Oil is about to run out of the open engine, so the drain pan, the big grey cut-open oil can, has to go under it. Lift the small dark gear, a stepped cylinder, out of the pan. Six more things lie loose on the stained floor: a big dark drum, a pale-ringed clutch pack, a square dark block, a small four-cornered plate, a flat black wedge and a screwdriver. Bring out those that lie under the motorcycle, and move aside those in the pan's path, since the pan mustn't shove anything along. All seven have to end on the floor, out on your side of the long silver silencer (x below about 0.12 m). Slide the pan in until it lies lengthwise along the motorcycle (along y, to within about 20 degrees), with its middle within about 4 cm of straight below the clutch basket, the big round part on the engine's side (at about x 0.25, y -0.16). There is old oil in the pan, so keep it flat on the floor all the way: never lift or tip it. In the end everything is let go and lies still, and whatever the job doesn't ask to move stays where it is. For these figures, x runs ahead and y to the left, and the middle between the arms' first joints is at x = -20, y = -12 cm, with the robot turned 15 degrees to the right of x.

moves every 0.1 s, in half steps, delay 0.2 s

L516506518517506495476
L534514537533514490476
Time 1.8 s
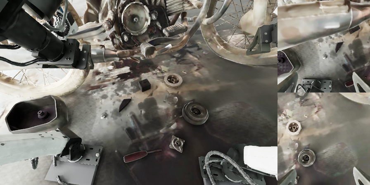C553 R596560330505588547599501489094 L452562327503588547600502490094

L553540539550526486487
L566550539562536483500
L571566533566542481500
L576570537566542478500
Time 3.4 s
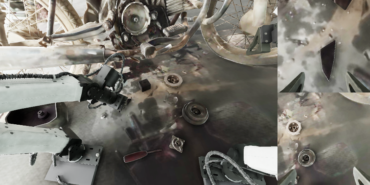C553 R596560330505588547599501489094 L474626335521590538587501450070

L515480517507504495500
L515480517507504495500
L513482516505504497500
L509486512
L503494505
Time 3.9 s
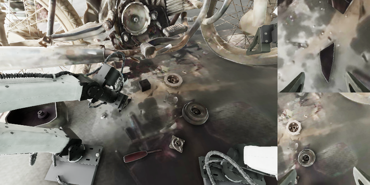C553 R596560330505588547599501489094 L475624337523589540586500449070

hold
hold
hold
L510514513502498497500
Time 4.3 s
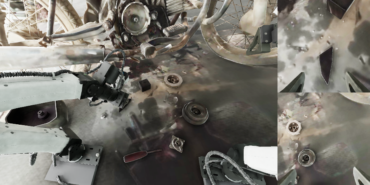C553 R596560330505588547599501489094 L476623338524588540585500448070

L522526527508498493500
L523542529507498495500
L517550521504498495500
L507552508
L498550499497498500500
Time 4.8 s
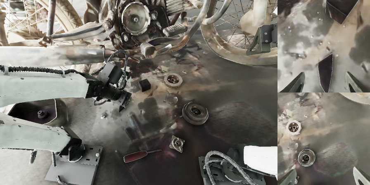C553 R596560330505588547599501489094 L479628342525587542585500448070

L495546493
L493544489495498503500
L488536486495498503500
L488526483495498503500
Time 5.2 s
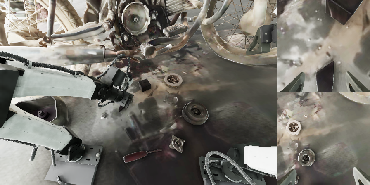C553 R596560330505588547599501489094 L480633343525587542585500448070

L488520483
L488518483
L486520482495498503500
L486520482495498503500
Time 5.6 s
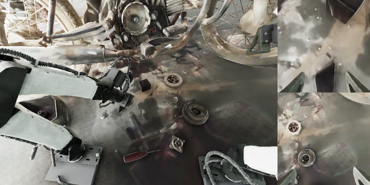C553 R596560330505588547599501489094 L480634344525587542585500448070

L490516484
L493510492
L498504496
hold
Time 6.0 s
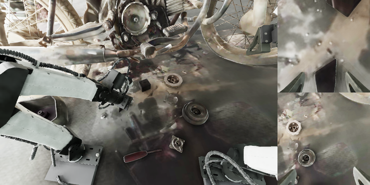C553 R596560330505588547599501489094 L479636342524588540585500448070

hold
hold
hold
L500500500500498500460
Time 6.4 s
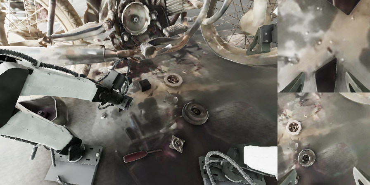C553 R596560330505588547599501489094 L479636341524589540586500448070

L500500500500498500460
L499500502500500500460
L499500502500500500466
L499500502500500500466
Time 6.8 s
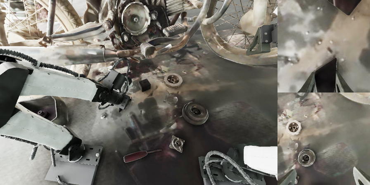C553 R596560330505588547599501489094 L479636341524589540586500449034

L500500500500500500467
L480488480493498505490
L461476459487496510490
L424452435486488512490
L396428426487480510490
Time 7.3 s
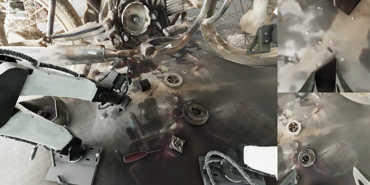C553 R596560330505588547599501489094 L477636340523590538586500449034

L371422421488472509490
L357432416488470509490
L355448409485472506490
L360458403483478505490
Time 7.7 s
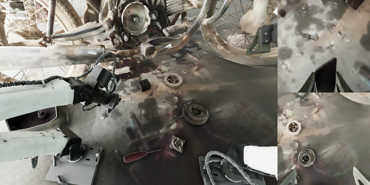C553 R596560330505588547599501489094 L462622333518589543593499462034

L372462407488484503490
L385460410490490500490
L393452419498488499490
L398438430506486499490
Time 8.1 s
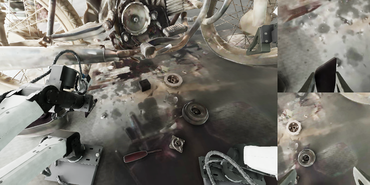C553 R596560330505588547599501489094 L436615323506590544599499487034

L399436428510478503490
L397442427512472504490
L401458409508460506490
L401468399507448508490
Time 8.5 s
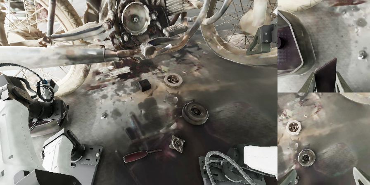C553 R596560330505588547599501489094 L411608310488589544597501524034

L404482389507438511490
L402490385506430515490
L408504407505436517490
L407516424504444521490
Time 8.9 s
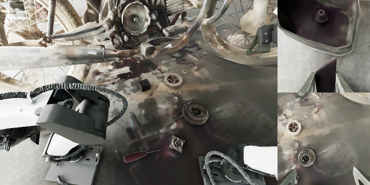C553 R596560330505588547599501489094 L394609289471590534576500565034

L422544457505458519490
L431568471505462517490
L450582486502474514490
L461586492501482511490
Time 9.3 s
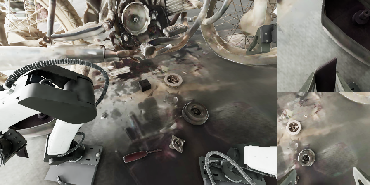C553 R596560330505588547599501489094 L384618280461588526556501583034

L473562499500492510490
L482542501499498507490
L486520502499500507490
L492516504501502506490
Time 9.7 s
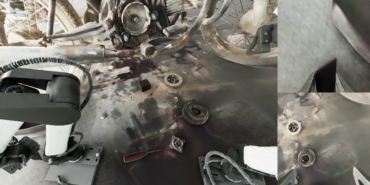C553 R596560330505588547599501489094 L384634280461589524550498586034

L496508505
L496502505
L493494505
L496494505
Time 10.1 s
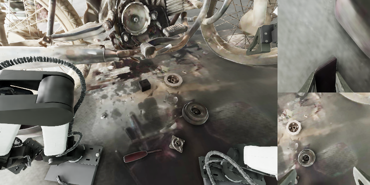C553 R596560330505588547599501489094 L384636279460589524550499587034

L496494505
L496496505
L496496505
L496496505
L498496506
L498496503
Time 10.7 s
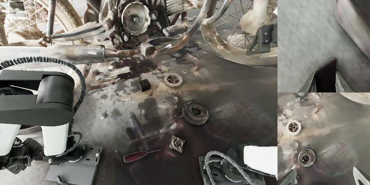C553 R596560330505588547599501489094 L383636280460588524550499586034

L498496503
L498496503
L498496503
L499496502
L499496502
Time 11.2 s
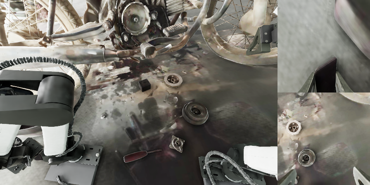C553 R596560330505588547599501489094 L383636280460588524551499586034

hold
hold
hold
hold
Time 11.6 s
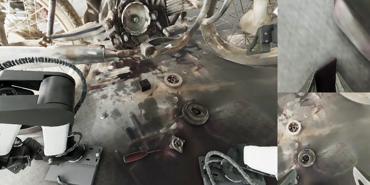C553 R596560330505588547599501489094 L383636280459588525551499586034

L500500500501500498537
L503498500501500498537
L509500502501500496530
L518500504502500491500
L529480508501508486500
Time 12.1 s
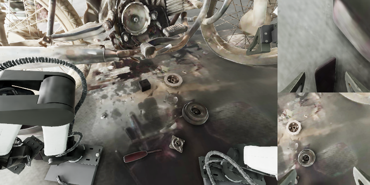C553 R596560330505588547599501489094 L383635280459588526551499586070

L540460514503516480500
L532414515499534482500
L527386514498550483500
L517390521496548486500
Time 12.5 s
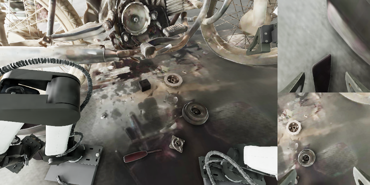C553 R596560330505588547599501489094 L384629281463589528556497583070

L513412528497538485500
L511446560499520482500
L499456583501502486500
L488472610502484491500
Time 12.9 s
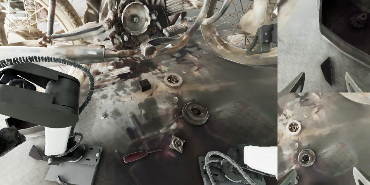C553 R596560330505588547599501489094 L380610285466588533572502569070

L477480620500464497500
L476504611495452496500
L467520596491442498500
L472538565487448494500
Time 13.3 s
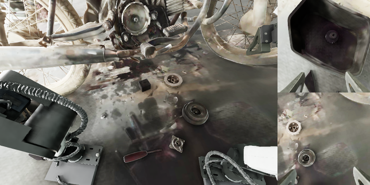C553 R596560330505588547599501489094 L383608309473589536576497565070

L481546544482462494500
L476526514487470500500
L474510500491478505500
L471498492494482508500
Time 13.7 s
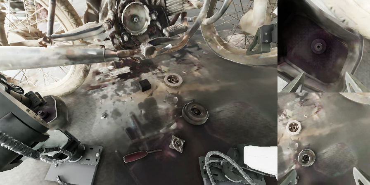C553 R596560330505588547599501489094 L385615320478594527567495574070

L475496493494488508500
L477498494494492508500
L478498493494492508500
L479496494494494508500
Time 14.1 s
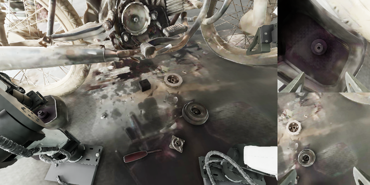C553 R596560330505588547599501489094 L383616320476594525563496578070

L485496496496496505500
L490496500
hold
hold
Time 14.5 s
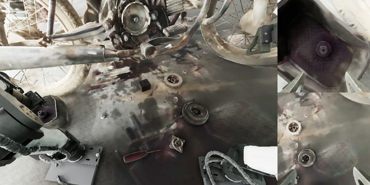C553 R596560330505588547599501489094 L381615319472593522561499579070

hold
hold
L486514512502506504500
L471526523507512508500
L463546527507514508500
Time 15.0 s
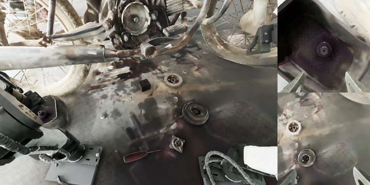C553 R596560330505588547599501489094 L380615319472593522561500579070

L466564524503514505500
L479576517502514501500
L486576514500512497500
L494562511501510496500
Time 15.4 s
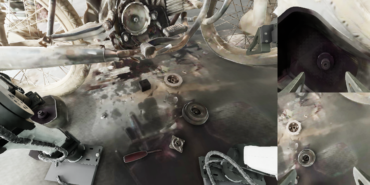C553 R596560330505588547599501489094 L374622323469592523563501577070

L499550507501508496500
L507544501501508496500
L515544497499508492500
L518538494499508492500
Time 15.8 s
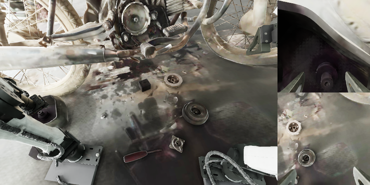C553 R596560330505588547599501489094 L371629325469592524564502577070

L519530492499506492500
L519524492499506494500
L522522492498506493500
L523524490499506492500
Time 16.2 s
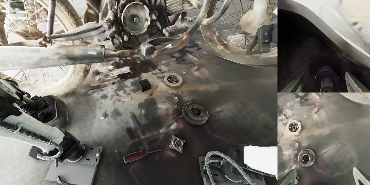C553 R596560330505588547599501489094 L371631326470592524564502576070

L524524489497506490500
L520520490498506493500
L512512494498504496500
L507504498
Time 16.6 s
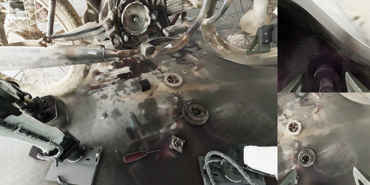C553 R596560330505588547599501489094 L373633325472593523566501575070

hold
hold
hold
L500500500500500500460
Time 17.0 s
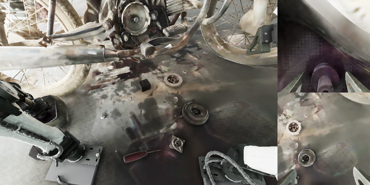C553 R596560330505588547599501489094 L373634324473593524567500575070

L500500500500500500460
L500500500500500500460
L500500500501500498460
L500500500501500498460
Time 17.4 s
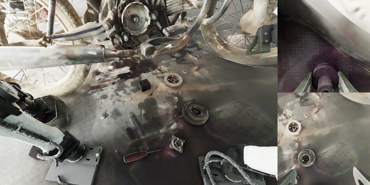C553 R596560330505588547599501489094 L373634324473593524567500575044

L500500500500500500460
L517486488497502495490
L534474473493502489490
L543448465491504488490
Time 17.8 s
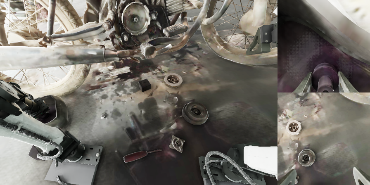C553 R596560330505588547599501489094 L373634324473593524567500575044

L544424461493506489490
L517388472498510496490
L494362482503514500490
L462354493506518505490
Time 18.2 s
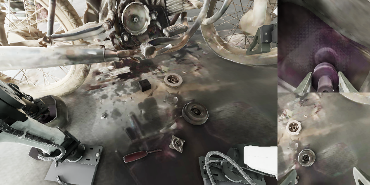C553 R596560330505588547599501489094 L380628318481596519568499573044

L450362496508522506490
L449392480507526508490
L453420466505530507490
L460456431502534504490
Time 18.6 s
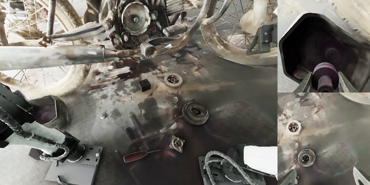C553 R596560330505588547599501489094 L369607317477594525572499569044

L460474408503536505490
L461494381504532508490
L460508369503530512490
L465524383501524511490
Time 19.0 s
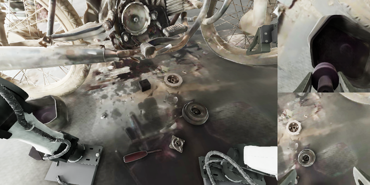C553 R596560330505588547599501489094 L362606300479594527577499564044

L465538402501516511490
L466552443503510512490
L467562474503504515490
L477580497504502511490
